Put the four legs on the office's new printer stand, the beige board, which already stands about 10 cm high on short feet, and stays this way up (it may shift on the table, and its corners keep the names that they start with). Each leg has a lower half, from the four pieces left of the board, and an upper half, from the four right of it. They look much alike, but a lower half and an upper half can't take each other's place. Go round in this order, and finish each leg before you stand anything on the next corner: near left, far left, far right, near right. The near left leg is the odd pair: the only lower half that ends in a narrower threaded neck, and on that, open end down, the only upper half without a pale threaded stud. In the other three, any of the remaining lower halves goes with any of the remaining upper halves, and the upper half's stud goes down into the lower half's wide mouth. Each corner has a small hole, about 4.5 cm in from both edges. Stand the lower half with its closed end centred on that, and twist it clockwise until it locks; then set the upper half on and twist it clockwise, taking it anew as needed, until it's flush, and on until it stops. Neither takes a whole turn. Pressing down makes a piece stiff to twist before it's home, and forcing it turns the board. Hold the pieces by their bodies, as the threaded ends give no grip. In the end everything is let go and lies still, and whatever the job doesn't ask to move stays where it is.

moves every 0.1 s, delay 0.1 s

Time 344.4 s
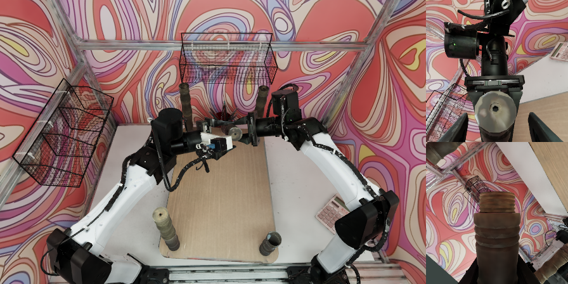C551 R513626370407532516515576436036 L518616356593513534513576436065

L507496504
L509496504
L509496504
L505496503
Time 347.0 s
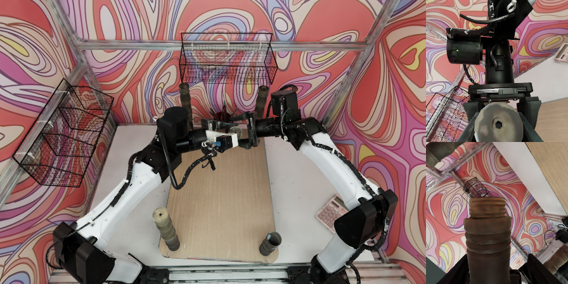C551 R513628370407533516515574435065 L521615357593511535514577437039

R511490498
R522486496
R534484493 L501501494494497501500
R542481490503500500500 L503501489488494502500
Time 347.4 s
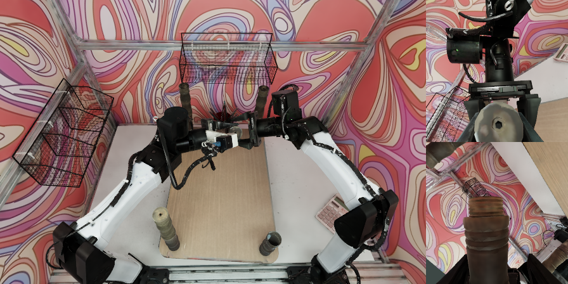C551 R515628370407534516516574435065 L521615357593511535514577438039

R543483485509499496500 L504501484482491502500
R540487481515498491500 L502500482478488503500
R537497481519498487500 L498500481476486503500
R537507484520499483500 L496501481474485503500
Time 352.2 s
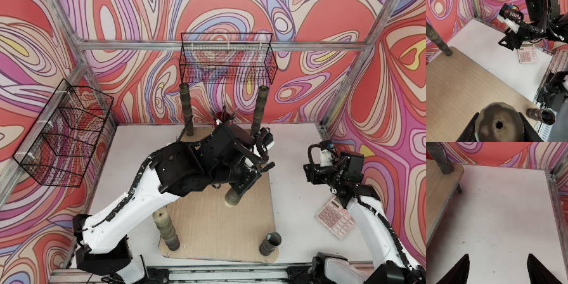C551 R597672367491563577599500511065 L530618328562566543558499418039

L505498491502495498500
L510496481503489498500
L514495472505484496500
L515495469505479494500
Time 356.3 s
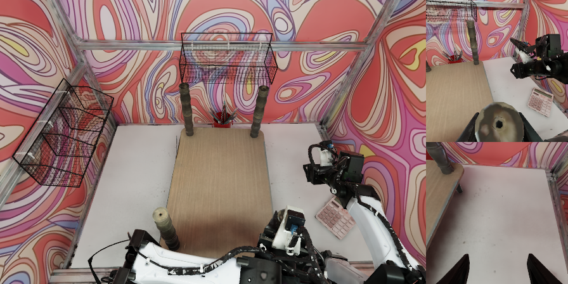C551 R597673367491563577599501511065 L547626301531524592595495470039

L503513496498503507500
L503513496498503507500
L504513496498503507500
L504513496498503507500
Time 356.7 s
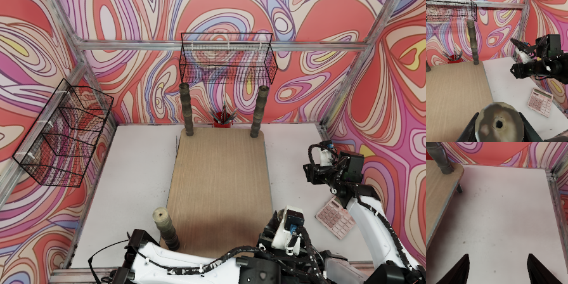C551 R597673367491563577599501511065 L547626301531524592595494470039

L504513497498503507500
L504513497498502507500
L503513497498504507506
L503514498498506507500
L503514499499507506500
L501509500499508504500
L502510501499508506500
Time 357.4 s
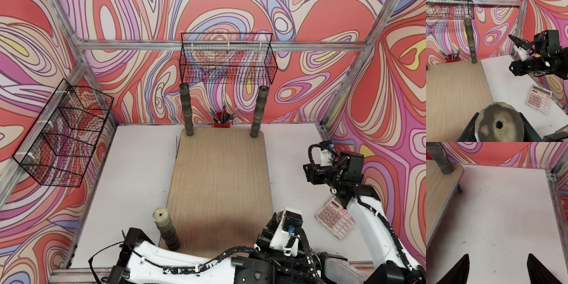C551 R597673367491563577599501511065 L546628300534525591594495466039

L503510502500509506500
L504510502500509506500
L504510502500509506500
L504510501500510507500
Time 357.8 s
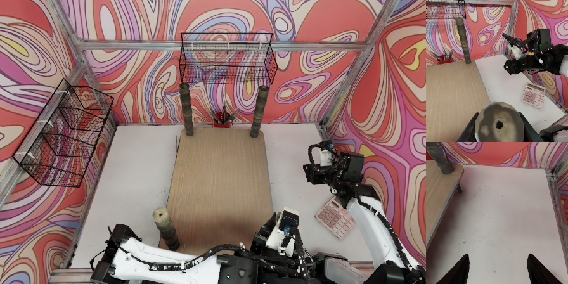C551 R597673367491563577599501511065 L547628300543525587590494457039

L503509502501510506500
L503509501501511506500
L503508501501511506500
L503508502502512506500
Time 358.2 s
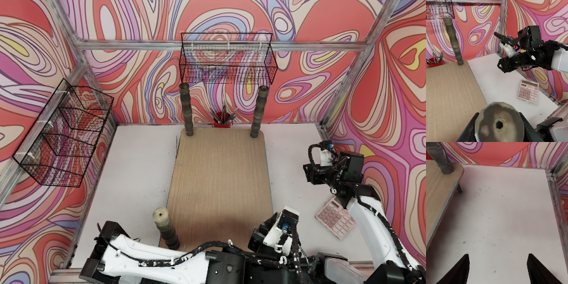C551 R597673367491563577599501511065 L547628299551525582585495448039

L502507502502513505500
L502507502502516504500
L503506501502519504500
L503505500503522504500
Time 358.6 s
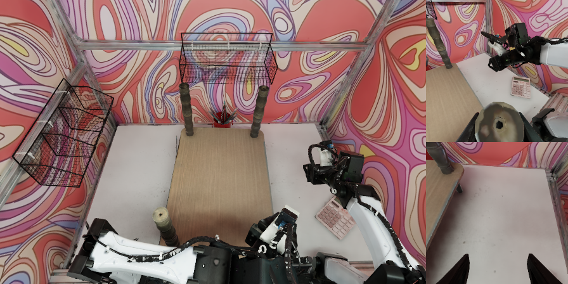C551 R597673367491563577599501511065 L548629299564525572575496434039

L503505500503523504500
L503505499504525504500
L502505499504525504500
L502505498504525504500
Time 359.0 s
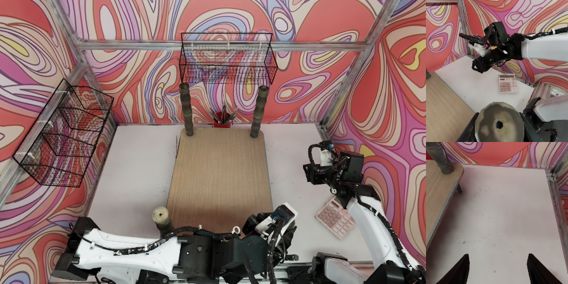C551 R597673367491563577599501511065 L549629298581525553555497417039

L501505498504525504500
L501505498504525504500
L500505498505526503500
L500505498505526503500
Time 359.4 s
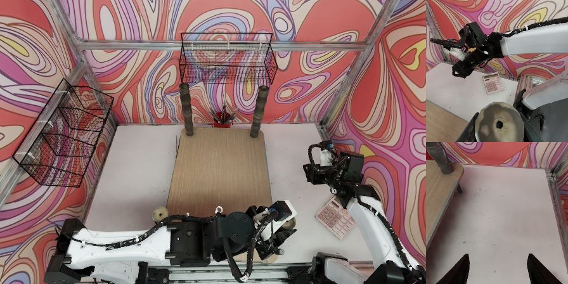C551 R597673367491563577599501511065 L550629297592525529531498405039

L499505497505526503500
L498506498505525503500
L498506498505525503500
L498506498505525503500
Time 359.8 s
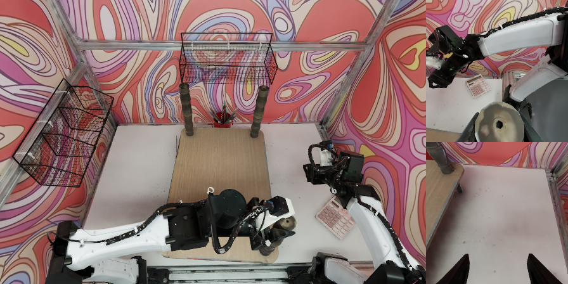C551 R597673367491563577599501511065 L550629296597524503503499400039

L499506498505526503500
L497506497505526503500
L496507498505526503500
L496507499504517503500
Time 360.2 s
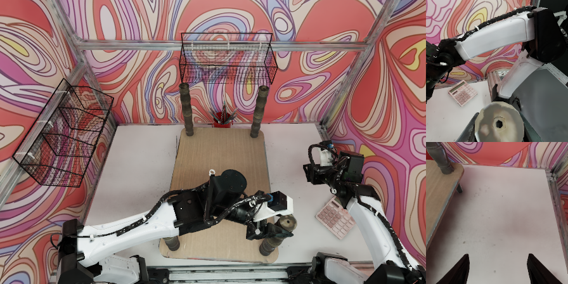C551 R597673367491563577599501511065 L550629295595524479479500402039

L496506501504509503500
L496506502504503503500
L497506504503501503500
L497505504503500503500
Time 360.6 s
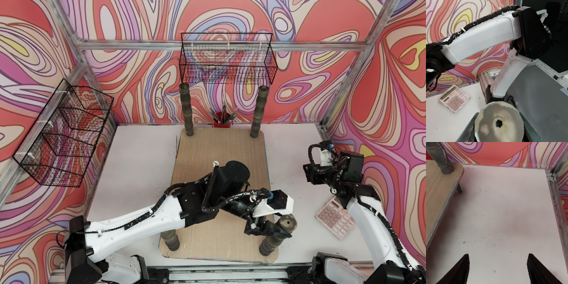C551 R597673367491563577599501511065 L549629294592524468467502406039

L498505505502499503500
L498505505502498503500
L498505506502498503500
L498505505502498503500
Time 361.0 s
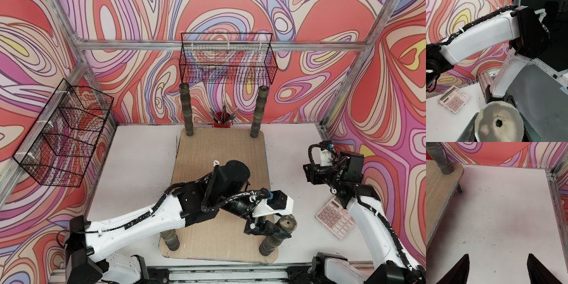C551 R597673367491563577599501511065 L549629294592524468466502406039

L498505505502498503500
L499504504502498502500
L499504505501498502500
L499504505
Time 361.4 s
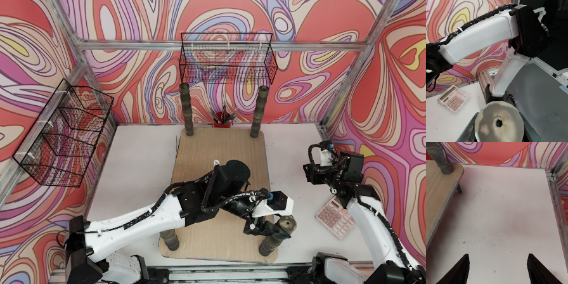C551 R597673367491563577599501511065 L549629294591525467466503406039

L499504505
L500504505501498502515
L500504505501498502515
L501500505501498500510
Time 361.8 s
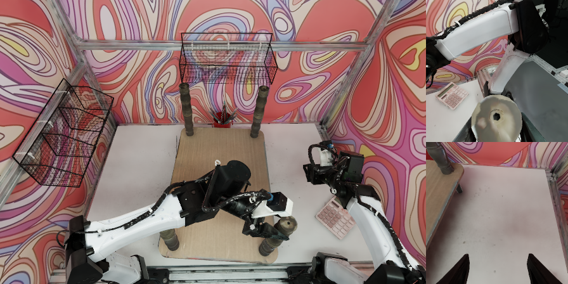C551 R597673367491563577599501511065 L548634293588531466465497406053

L503485507504497493500
L503478507505497490500
L503478507505497490500
L504478507505489491514
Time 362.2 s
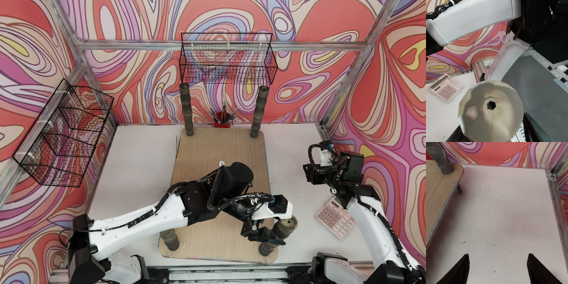C551 R597673367491563577599501511065 L548636294588532466465497406053

L504479506504482492514
L503481505502476493508
L505482505500474493500
L506484509499471494500
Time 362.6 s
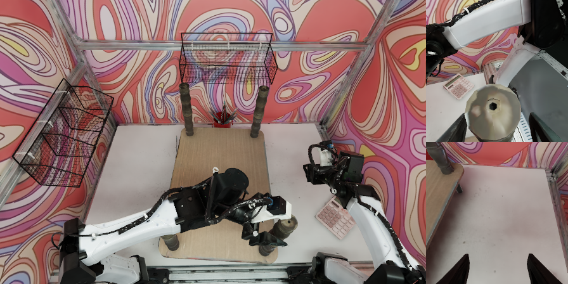C551 R597673367491563577599501511065 L548634294593531483481501402067

L506485513499469494500
L504485514499469494500
L502484515499468493500
L501483516499467493500
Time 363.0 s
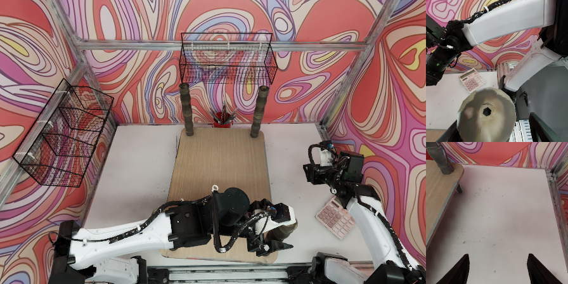C551 R597673367491563577599501511065 L549634294595532506506502400067

L500483515499467492500
L499484516499467492500
L498484517498467492500
L499485517498467492500
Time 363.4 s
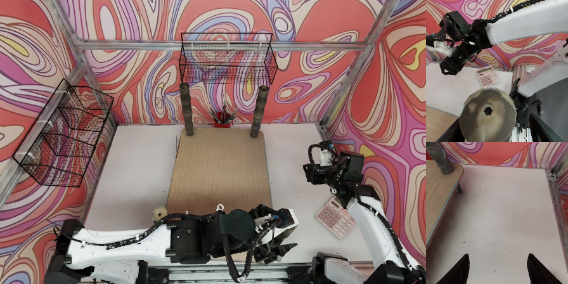C551 R597673367491563577599501511065 L549633295590531532532503405067

L500486516498467492500
L499484514499467492500
L497484513499467492500
L495486512499466493500
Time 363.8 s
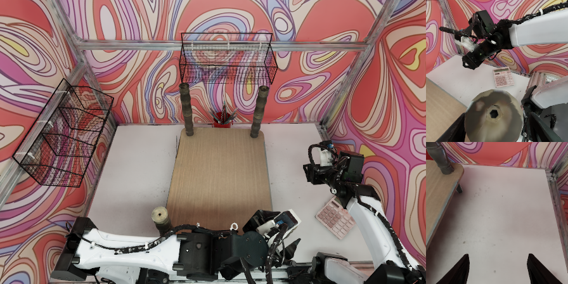C551 R597673367491563577599501511065 L550633297579529555556503417067

L493489512499466494500
L492492511499467495500
L490494510500467496500
L489496508500470497500
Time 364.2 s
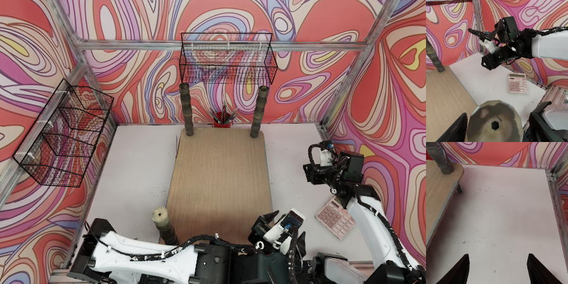C551 R597673367491563577599501511065 L551631299561527574577500437067

L488498506501473498500
L487500505502478499500
L488500504502482499500
L489500502503488500500
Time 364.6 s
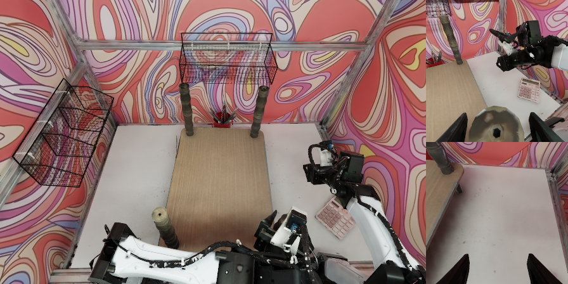C551 R597673367491563577599501511065 L550630300545527585589498454067

L492499501503492500500
L493498500503494500495
L496497499503496500495
L497496498503496500492
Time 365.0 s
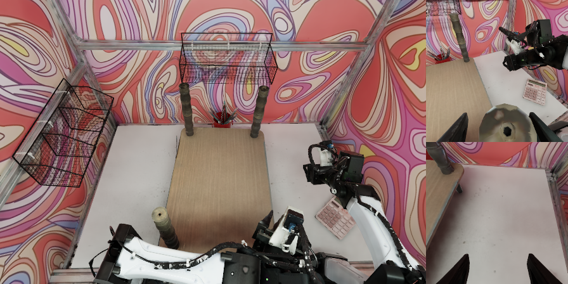C551 R597673367491563577599501511065 L548631301541528587591498458064

L498498498503497500492
L499499499502498500492
L499499500501499500492
L500499501501500500492
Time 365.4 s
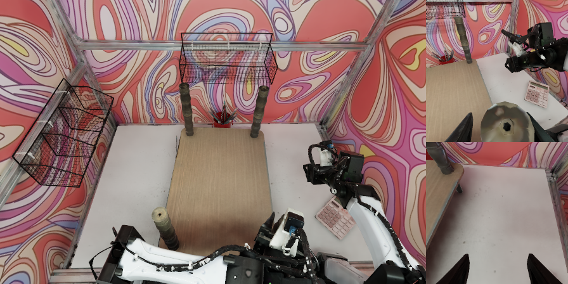C551 R597673367491563577599501511065 L548630301539525589592498460051

L501500500500500500492
L501500500500500500492
L501500500500500500492
L500500500500500500492
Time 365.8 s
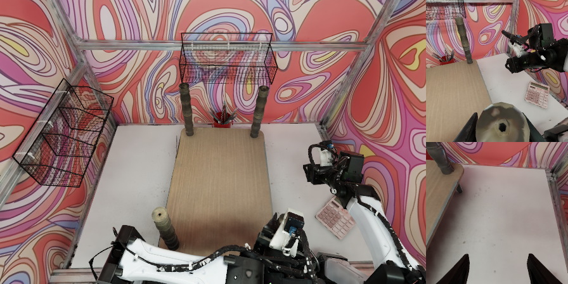C551 R597673367491563577599501511065 L548630300539525589592498460040

L499500501500500501492
L499500501500500501492
L499500501500500501495
L499500501500500501495
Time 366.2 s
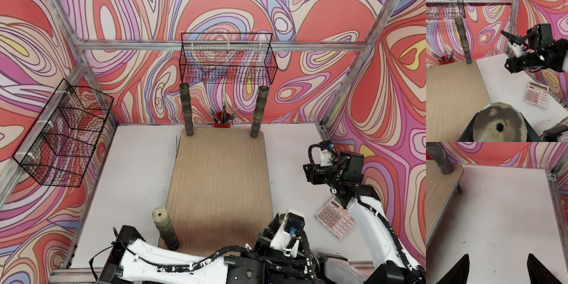C551 R597673367491563577599501511065 L548630300539525589592498460038

L499500501500500500506
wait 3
L500502500500504500500
L500503500500508500500
L501504499500513500500
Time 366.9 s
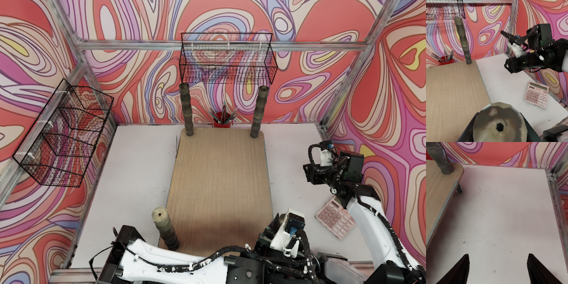C551 R597673367491563577599501511065 L548630300540524589591498459038

L504505498500518501500
L508507497499523501500
L511508497499527502500
L512507496499530502500
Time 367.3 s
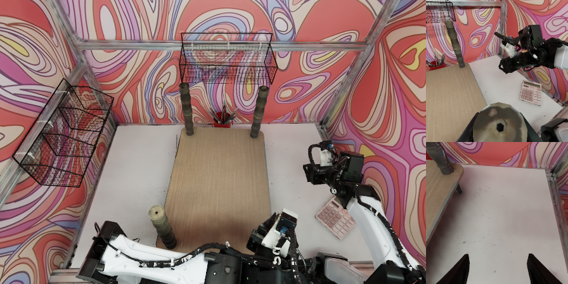C551 R597673367491563577599501511065 L547630300551522583585497448038

L514507494500531503500
L513507493501532503500
L512506492501533502500
L511506490502533502500
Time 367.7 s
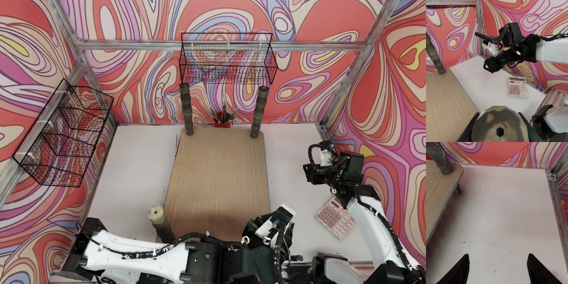C551 R597673367491563577599501511065 L548630300572523565567497426038

L510505489502533502500
L508506490501525502500
L507506490501518501500
L506506491500511500500
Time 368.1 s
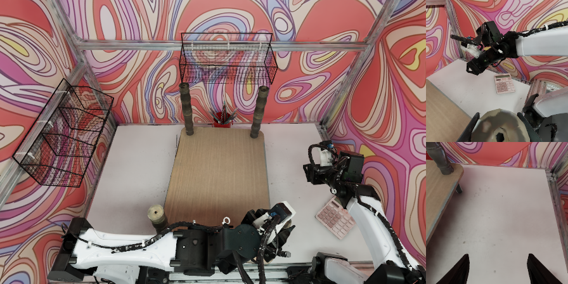C551 R597673367491563577599501511065 L549630300583524550552499414038

L504506492500508500500
L504505493500507500500
L504505493500507500500
L503505493499507500500
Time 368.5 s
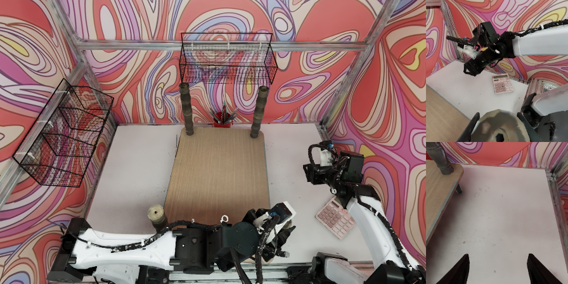C551 R597673367491563577599501511065 L549630299585523547549499413038

L503506494499506501500
L503505494499505501500
L503505494499503502500
L502505495
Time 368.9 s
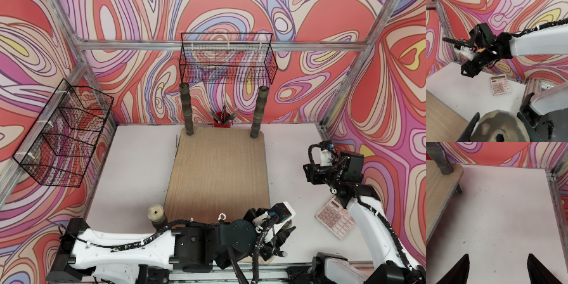C551 R597673367491563577599501511065 L550630299587522544546499411038

L502505496
L501505498
L501505498
L501505499
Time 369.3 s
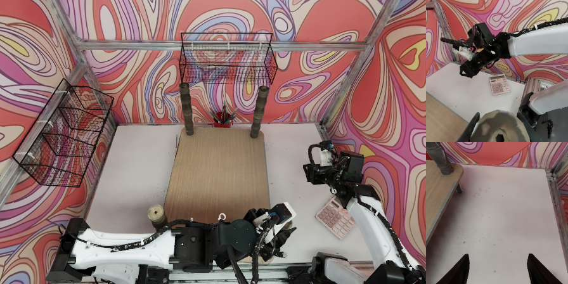C551 R597673367491563577599501511065 L550630299587522544545500411038

L501505499
L501505499
L501505499
L501505499
L501505499
L501504499
L501504499
L500504499
L500504499
L500504499
L500502500
L499500501
L499500501499500500528
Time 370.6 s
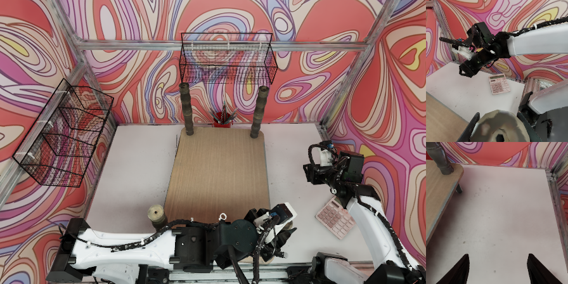C551 R597673367491563577599501511065 L550630299587523543545500411038

L499500501500500500528
L499492504502498497516
L498471508503497490500
L498459509504496486500
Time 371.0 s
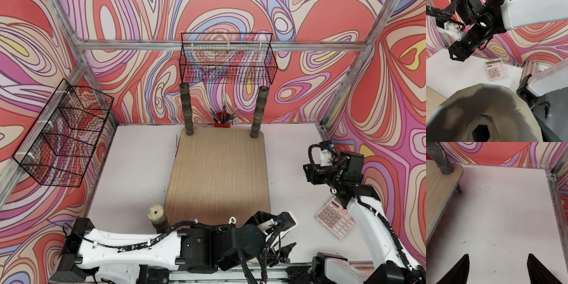C551 R597673367491563577599501511065 L550642296585537538541501409065

L498457510505495485500
L488454505505495485500
L477451499504496485500
L467453493503497486500
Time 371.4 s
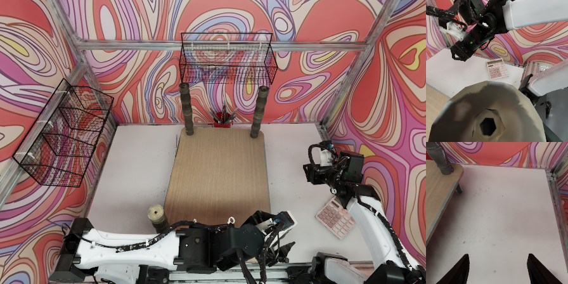C551 R597673367491563577599501511065 L548637296585533540542500409065

L461464490503498490500
L460478498503498494500
L460485506503498496500
L461485516503497497524
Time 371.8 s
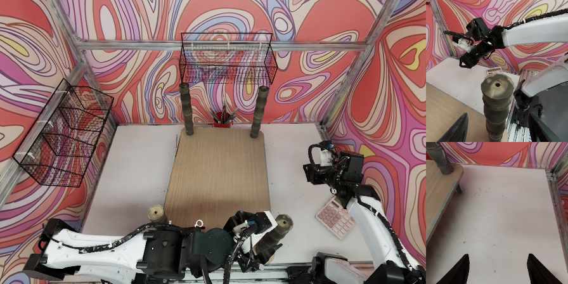C551 R597673367491563577599501511065 L535628292588526540541499409065

L463484521503496497524
L466483527503495496514
L469485528503495497500
L473486530503494498500
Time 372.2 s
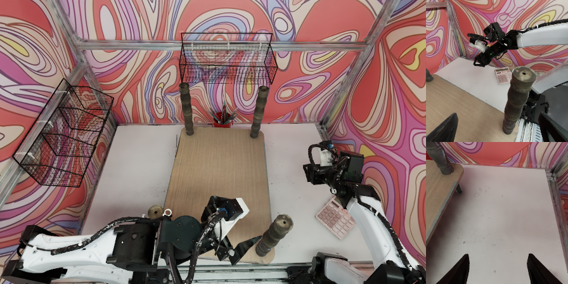C551 R597673367491563577599501511065 L522624300586524546547499412089

L475485530503493498500
L476483531504492498500
L476479531504491496500
L474474532504491495500
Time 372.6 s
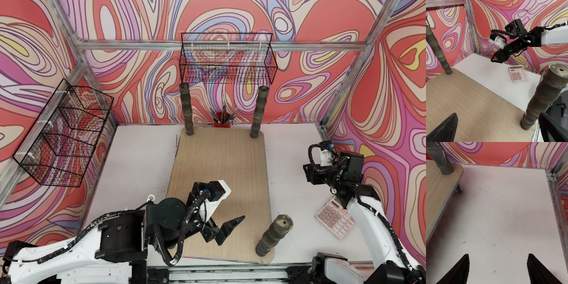C551 R597673367491563577599501511065 L513625311579528555557501418089

L474471532504490494500
L473472531504490495500
L474474530504490496500
L473478530504490497500
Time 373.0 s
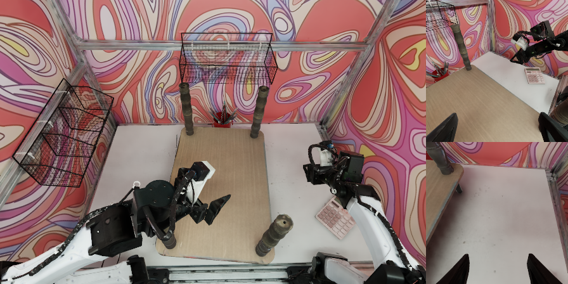C551 R597673367491563577599501511065 L505623321571528564567501426089

L472480530504490497500
L472483529504490498500
L472484528504490498500
L472486527504490498500
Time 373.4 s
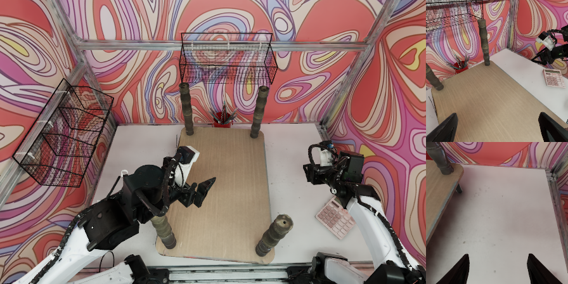C551 R597673367491563577599501511065 L494623332560531574577501437089

L472489527503490499500
L472492526502491500500
L473496526502491500500
L473498525501492500500
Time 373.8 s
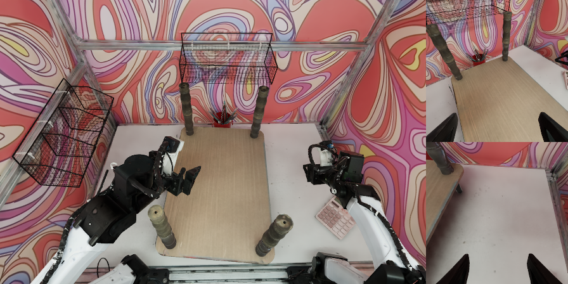C551 R597673367491563577599501511065 L481626342546537581587500451089

L474501524501492501500
L474507523500493501500
L475511523499494502500
L475517522498494502500
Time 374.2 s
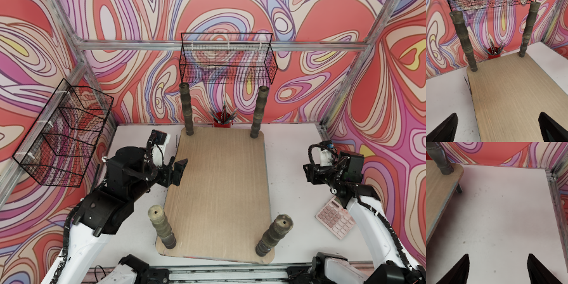C551 R597673367491563577599501511065 L470631348535542584592499462089

L476520522498494502500
L476521520498495502500
L475521520498495502500
L475520520499495501500
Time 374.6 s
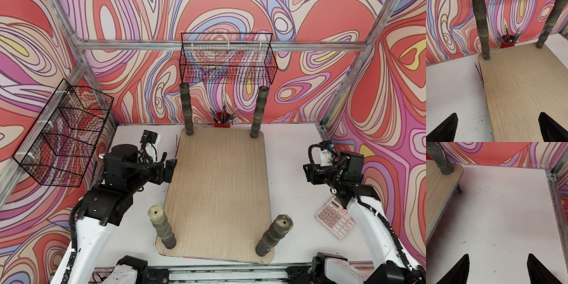C551 R597673367491563577599501511065 L461641353526551582596498471089

L476521520499496501500
L476521520500496501500
L476519521502496501500
L476519522503496502500
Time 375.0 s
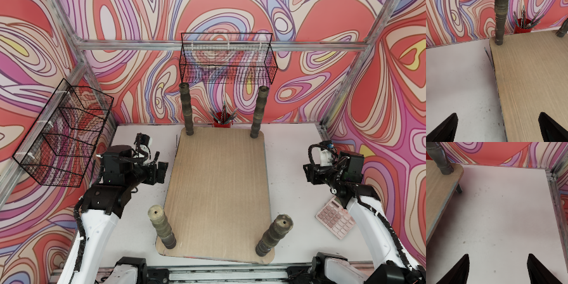C551 R597673367491563577599501511065 L451653355519560578598496480089

L476518522503496502500
L475519522504496502500
L475517522505496502500
L479512520506498503500
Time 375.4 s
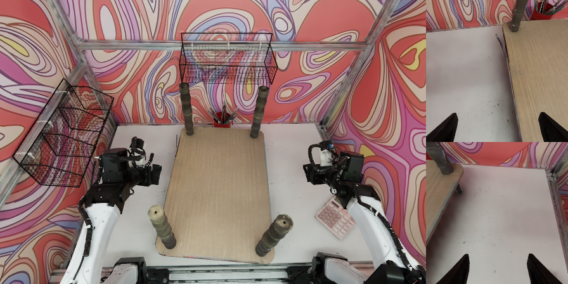C551 R597673367491563577599501511065 L443664358513565574599495487089

L482506520507499503500
L485503519508499504500
L485502518508499504500
L487501516508499503500
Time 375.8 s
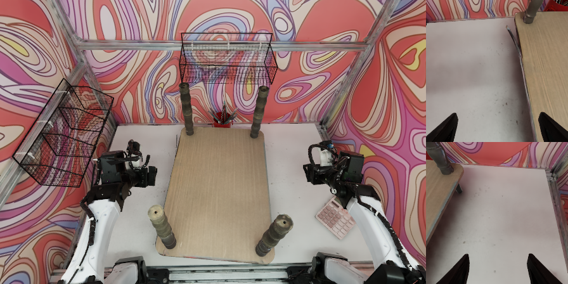C551 R597673367491563577599501511065 L439670359510567573599496490089

L487499516508499503500
L489497515508499503500
L490496515508499503500
L490496514508499503500
